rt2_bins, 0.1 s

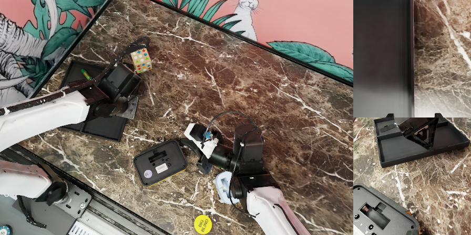R 281 39 108, 0 91 -41, 100 -3 -8, 0. L 315 258 56, 36 10 -93, 25 -97 -1, 35. Camera 134 -11 753, 29 15 -94, 47 -88 0

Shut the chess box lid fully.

0 128 128 128 129 128 128 255 129 128 128 129 128 128 160
